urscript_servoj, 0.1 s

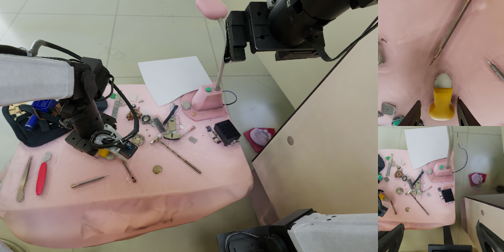R joints 16 78 100 -84 8 14, 277 -173 318, 48 0 -88, 2 -100 1, 92. L joints -16 105 63 -48 0 109, 302 142 24, 1 0 -100, -82 58 -1, 43. Camera -1 12 531, 55 -18 -81, -17 -98 10
servoj([0.2822, 1.3638, 1.7397, -1.4706, 0.1410, 0.2398]) # right
rq_move(0) # right
servoj([-0.2878, 1.8267, 1.1067, -0.8458, 0.0072, 1.9034]) # left
rq_move(135) # left

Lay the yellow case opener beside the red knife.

servoj([-0.2974, 1.8435, 1.1022, -0.8483, 0.0101, 1.9272]) # left
rq_move(133) # left
